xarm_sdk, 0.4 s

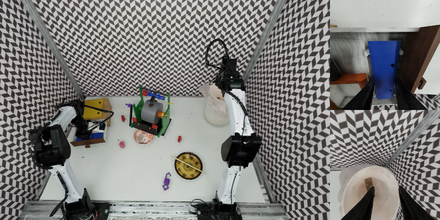R 555 -392 338, 75 -43 -50, -22 -88 43, 50. L 367 391 66, -4 0 -100, -99 -16 4, 42. Camera -103 -68 887, 63 2 -78, 1 -100 -1
right.set_servo_cartesian([555.4, -391.9, 337.6, 139.5, -48.5, 18.8])
right.set_gripper_position(447)
left.set_servo_cartesian([367.1, 391.0, 66.0, 177.9, 0.1, -80.9])
left.set_gripper_position(372)

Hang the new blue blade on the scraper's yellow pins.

right.set_servo_cartesian([555.4, -391.8, 337.6, 139.5, -48.5, 18.8])
right.set_gripper_position(459)
left.set_servo_cartesian([368.0, 391.2, 67.4, 177.8, 0.1, -80.9])
left.set_gripper_position(346)
